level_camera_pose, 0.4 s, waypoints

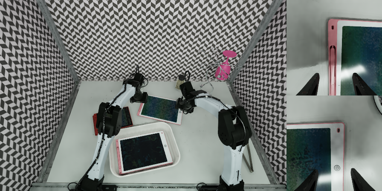R 242 840 580, -6 93 36, 96 15 -24, 54. L -9 848 643, 23 94 25, 95 -17 -25, 52. Camera 882, 0 77 63, 100 0 0
R561710395494593536596515476054 L498712411523594525595483475052

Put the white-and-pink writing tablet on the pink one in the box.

R562712394496594534596514475055 L497712411522594526596484477053
